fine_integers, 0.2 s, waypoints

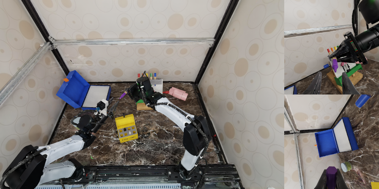R 412 29 284, 60 68 -43, -27 -33 -90, 15. L 316 95 301, 80 -56 21, -54 -83 -15, 35. Camera -127 -55 897, 64 -1 -77, -1 -100 0
41158,2908,28408,-19190,7069,-4656,1501,31640,9540,30090,16584,-6628,21444,3479

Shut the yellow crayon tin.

43142,-26,29522,-19138,6711,-6581,0,31930,8861,26703,18330,-8653,19633,3600
